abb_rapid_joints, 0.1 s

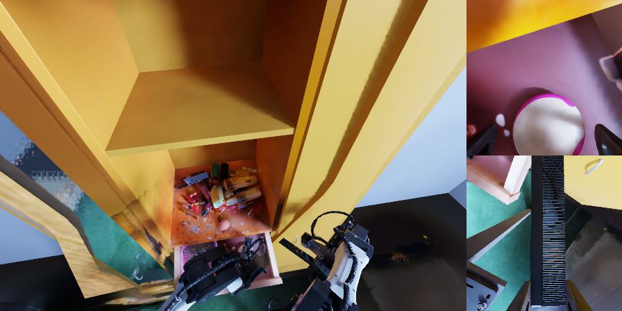R joints -50 71 46 -65 -8 -86, 136 -355 88, 11 9 -99, 58 -81 -1, 32. L joints -65 135 51 30 -39 -33, 273 -98 -89, 76 -14 -63, -27 -96 -10, 93. Camera -51 -45 892, 70 -4 -71, -10 -99 -3
T_ROB_R: MoveAbsJ [-50.3,71.5,46.3,-64.6,-8.4,-85.5], vmax, fine, tool0;
T_ROB_R: g_MoveTo 32.2;
T_ROB_L: MoveAbsJ [-64.6,135.0,51.1,30.1,-38.9,-32.8], vmax, fine, tool0;
T_ROB_L: g_MoveTo 93.1;

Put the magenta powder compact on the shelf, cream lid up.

T_ROB_R: g_MoveTo 21.7;
T_ROB_L: MoveAbsJ [-63.7,137.3,51.6,32.7,-36.7,-31.2], vmax, fine, tool0;
T_ROB_L: g_MoveTo 94.0;
